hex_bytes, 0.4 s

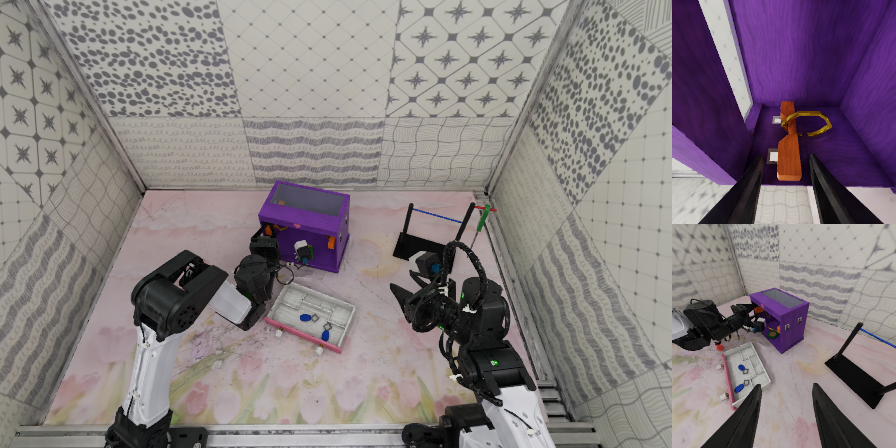R 144 646 372, -54 33 78, 82 0 57, 51. L -172 766 595, 1 -1 100, 2 100 1, 49. Camera 884, 0 78 63, 100 -1 0

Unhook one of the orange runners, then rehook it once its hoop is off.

8008008008008008007488018078007F180480B785
